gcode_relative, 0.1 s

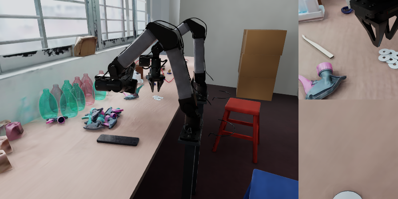R 272 -162 37, 1 0 -100, -83 -56 -1, 35. L 326 85 134, 4 -97 -23, -99 -1 -15, 31. Camera -70 1050 428, 28 -90 -34, -95 -30 0

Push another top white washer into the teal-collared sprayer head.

T1 G91 G1 X0.0 Y0.0 Z0.0 A0.0 B0.0 C0.0 S33.8
T2 G91 G1 X0.0 Y0.0 Z0.0 A0.0 B0.0 C0.0 S0.0
